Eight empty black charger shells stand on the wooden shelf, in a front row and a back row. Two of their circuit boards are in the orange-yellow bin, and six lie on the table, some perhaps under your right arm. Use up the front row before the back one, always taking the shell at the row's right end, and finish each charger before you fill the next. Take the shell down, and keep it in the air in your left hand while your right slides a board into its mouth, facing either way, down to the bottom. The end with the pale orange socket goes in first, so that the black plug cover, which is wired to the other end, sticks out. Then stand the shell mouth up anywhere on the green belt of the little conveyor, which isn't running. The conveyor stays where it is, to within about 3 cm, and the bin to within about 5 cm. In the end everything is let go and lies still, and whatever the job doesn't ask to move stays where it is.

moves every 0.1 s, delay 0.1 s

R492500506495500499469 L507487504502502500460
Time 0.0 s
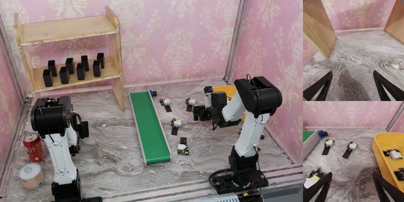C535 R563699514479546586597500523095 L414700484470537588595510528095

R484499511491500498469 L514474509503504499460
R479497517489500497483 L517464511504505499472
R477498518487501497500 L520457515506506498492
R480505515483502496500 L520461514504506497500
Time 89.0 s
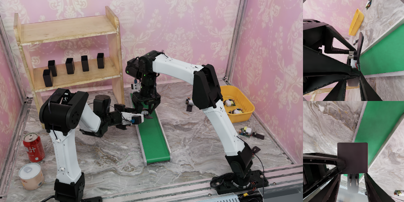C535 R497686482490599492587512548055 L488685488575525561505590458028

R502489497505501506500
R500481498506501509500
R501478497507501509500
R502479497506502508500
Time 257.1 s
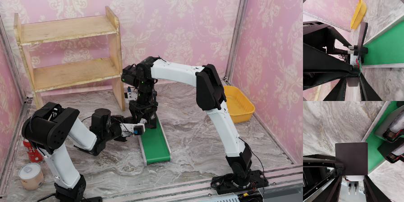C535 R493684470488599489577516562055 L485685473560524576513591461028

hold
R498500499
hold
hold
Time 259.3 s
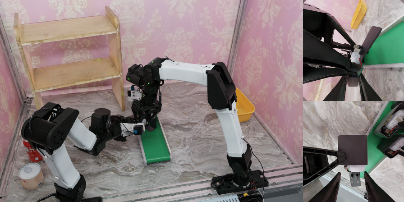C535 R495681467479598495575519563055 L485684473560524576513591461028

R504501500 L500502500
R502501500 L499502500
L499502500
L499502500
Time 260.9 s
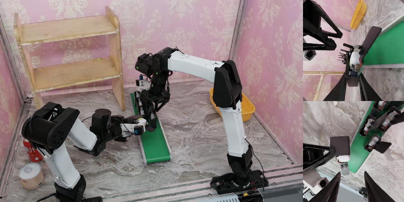C535 R506673476480598503578514562055 L487686472560524576516590459028

R527489534517497506500 L504490501497481477500
R524492533517496505500 L501483504498478475500
R522494533516496504500 L499481506498476474500
R517494530515496504500 L497480506498476473500
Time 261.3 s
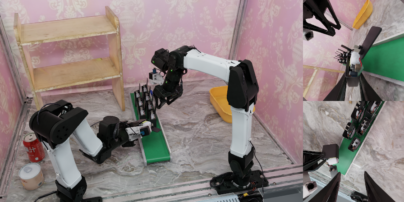C535 R518671485476596517577508563055 L492686469552519584539581457028

R515494527513496504500 L496481506498475473500
R511494523512496504500 L496482506498475473500
R509494520510497504500 L497481506498475472500
R506494518509497503500 L497480507499475471500
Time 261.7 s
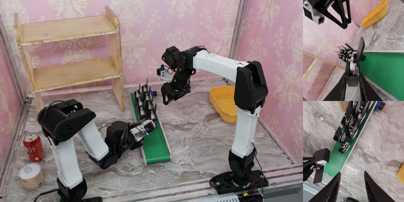C535 R523670490474594524577505564055 L494686468540515590559571462028

R504494516508497503500 L497479507499475471500
R503495514508497502500 L497482506498475471500
R503496513507497502500 L497484506498475472500
R503496512507498502500 L498489506496475473500
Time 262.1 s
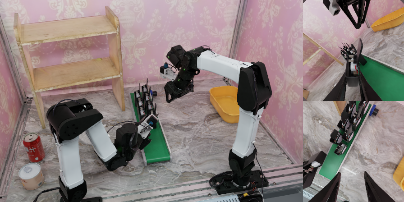C535 R526670492473592528576503565055 L497682468525509596581553474028

R503495512506498502500 L497495505495475475500
R503495512506498502500 L496500506495476476500
R503495512506498503500 L496504506494476476500
R501496510505498502500 L494508507494477477500
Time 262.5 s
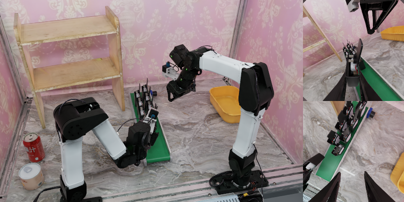C535 R528669495472591531576502564055 L499680470508509599595531489028

R499496508504498502500 L493508507494477477500
R496496506504498502500 L492511508494478479500
R496496506504498502500 L491514509494479481500
R496496506503498502500 L490519512496485488500
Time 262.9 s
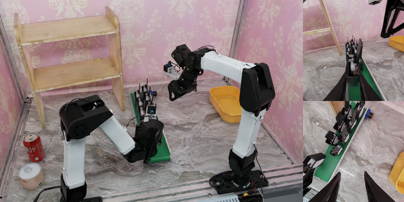C535 R529669495472591532576501564055 L500682473493515599600507506028

R496496506503498502500 L488523514498489494500
R497497505503498502500 L488523515499493498500
R497498504 L489517516500494499500
R498499502 L493508515502496497500
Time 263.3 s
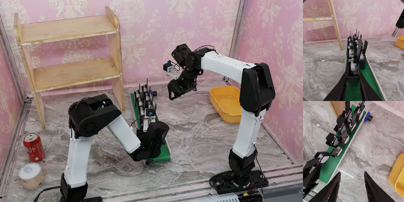C535 R528668497471589534575500566055 L498690476487519597599505513028

L497505513502498497500
L499504510502499497500
L499504509
L499504507
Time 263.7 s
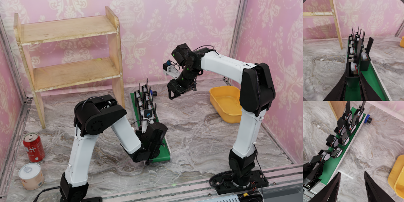C535 R528668497470589535575500566055 L497693478487518597599502513028

L498505506
L498506504
L498506504
L497504503
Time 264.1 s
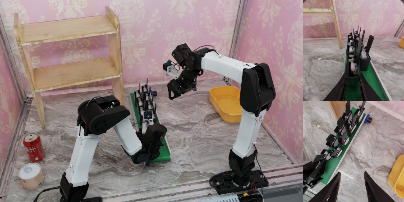C535 R528668497470589534575500566055 L498695479487518598599501513028

L497502503
L497500503
L496500503
L496501503
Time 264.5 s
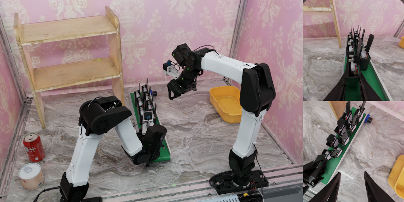C535 R528668497470589534575500566055 L498695479487518598599500513028

L496501503
L497501502
L498500502
hold
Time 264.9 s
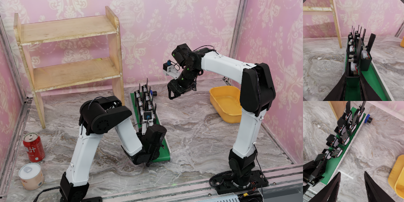C535 R528668497470589534575500566055 L497696479486518597599501514028

hold
L499499501500499501519
L499499500500499500519
L499500500500499500512
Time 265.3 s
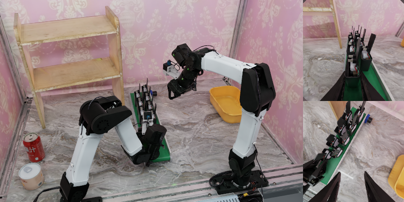C535 R528668497470589534575500566055 L497695480486517598599501514045

hold
hold
hold
L501493492
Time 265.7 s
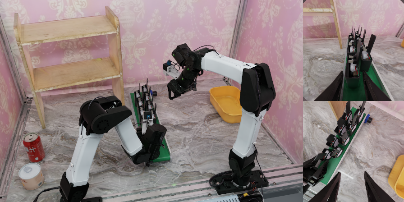C535 R528668497470589534575500566055 L497695480485517597599502515045

L502486484
L503471481
L503457480
L499450487
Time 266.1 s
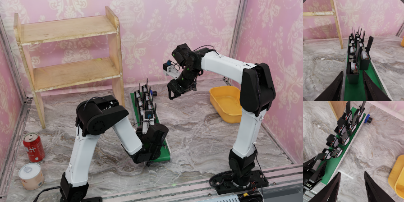C535 R528668497470589534575500566055 L498689476485517597599502514045

L497449494
L498450498
L498451499
L498468498498500503500
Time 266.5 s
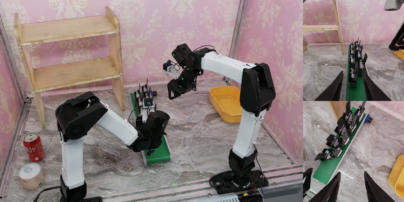C535 R528668497470589534575500566055 L498672476485516598599499515045

L497485497498501503500
L497499496498501503500
L498501496498501502500
L498499497
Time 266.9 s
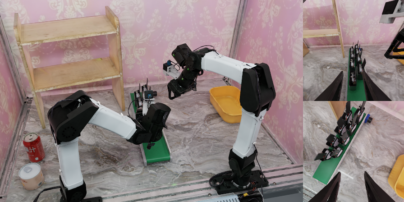C535 R528668497470589534575500566055 L498668476485517597599501515045

L499499497
L499497498
L500497498
L500498498
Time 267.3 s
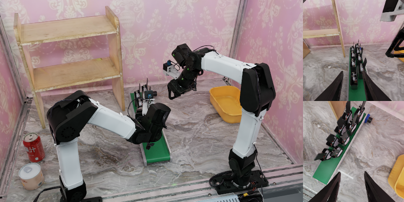C535 R528668497470589534575500566055 L497668475484517597599502515045

hold
L500502499
L501503500
hold
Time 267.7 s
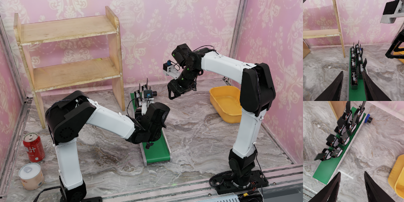C535 R528668497470589534575500566055 L497668475485517597599502515045

hold
hold
hold
hold
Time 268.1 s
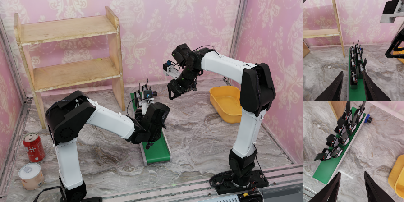C535 R528668497470589534575500566055 L497668475485518597599502515045

hold
hold
hold
hold
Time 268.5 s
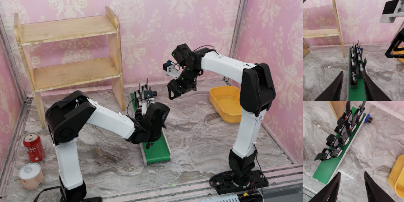C535 R528668497470589534575500566055 L497668475485518597599502515045

hold
hold
hold
hold
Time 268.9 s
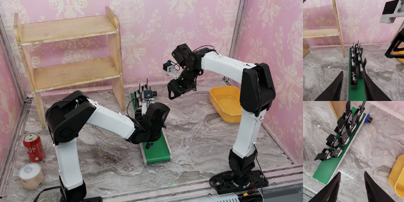C535 R528668497470589534575500566055 L497668475485517597599502515045

done
